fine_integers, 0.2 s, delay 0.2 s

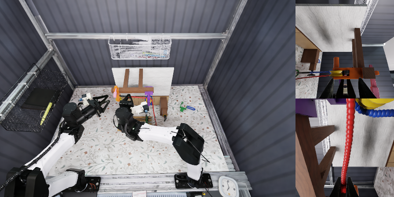R 369 39 308, 100 -8 0, 1 1 -100, 8. L 353 158 307, 73 -69 0, 0 0 100, 35. Camera -131 -53 891, 64 -2 -77, -2 -100 0
36929,3939,30841,-11623,12646,-12603,789,35332,15844,30728,14763,6365,6368,3545

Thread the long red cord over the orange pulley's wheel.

36868,5631,30750,-11761,12542,-12585,0,35332,15844,30728,14766,6369,6365,3600
